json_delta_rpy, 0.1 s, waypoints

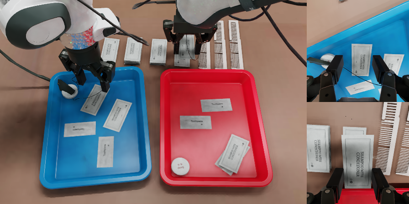R 553 -96 61, 3 0 -100, -3 -100 0, 46. L 447 163 45, -1 2 -100, -32 -95 -1, 56. Camera -3 -5 702, 51 1 -86, 0 -100 -1

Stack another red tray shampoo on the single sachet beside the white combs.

{"right": {"position": {"x": 12.6, "y": 8.7, "z": -19.5}, "rotation": {"roll": -0.1, "pitch": 2.3, "yaw": -3.0}, "grip": 0.45}, "left": {"position": {"x": 3.7, "y": 1.4, "z": 2.1}, "rotation": {"roll": -0.7, "pitch": -0.2, "yaw": -1.2}}}
